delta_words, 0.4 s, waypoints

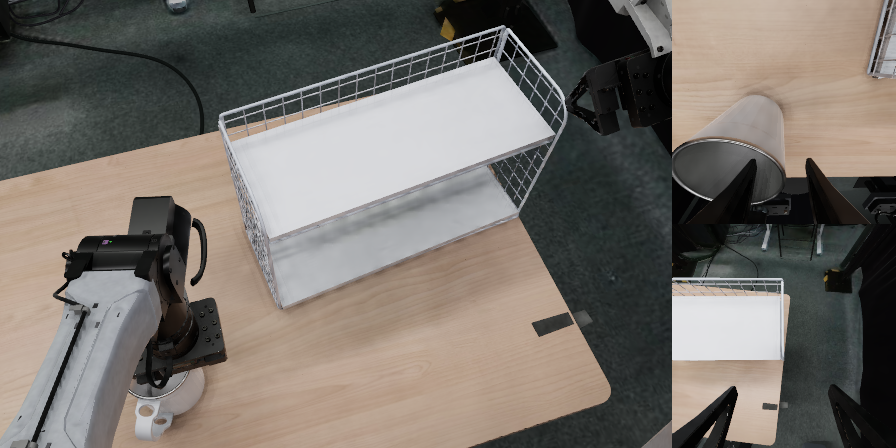R 297 473 448, -26 78 57, 92 1 40, 94. L -174 691 218, 0 100 -2, 96 0 28, 52. Camera 785, 0 86 51, 100 0 0

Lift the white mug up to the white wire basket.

R right 0 cw 1 open 1 L right 1 down 14 away 3 tipaway 1 open 1
